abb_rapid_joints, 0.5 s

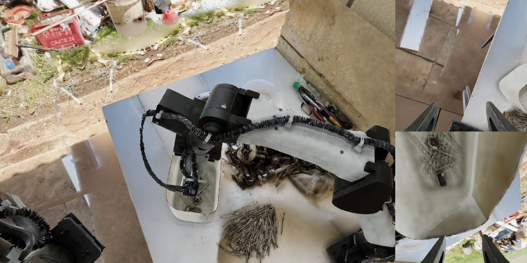R joints 45 130 135 -79 10 -104, 369 99 177, 31 7 -95, 50 84 23, 43. L joints 34 76 97 -84 6 11, 237 371 309, 43 17 -88, 38 -93 0, 59. Camera 121 199 713, 46 -21 -86, -42 -91 0
T_ROB_R: MoveAbsJ [45.3,129.8,135.1,-79.2,10.1,-104.0], vmax, fine, tool0;
T_ROB_R: g_MoveTo 43.4;
T_ROB_L: MoveAbsJ [34.2,76.4,97.4,-83.8,5.8,10.7], vmax, fine, tool0;
T_ROB_L: g_MoveTo 59.4;

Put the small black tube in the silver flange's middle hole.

T_ROB_R: MoveAbsJ [45.8,130.8,135.9,-81.9,11.3,-104.6], vmax, fine, tool0;
T_ROB_R: g_MoveTo 42.6;
T_ROB_L: MoveAbsJ [34.2,76.4,97.4,-83.8,5.8,10.6], vmax, fine, tool0;
T_ROB_L: g_MoveTo 60.0;
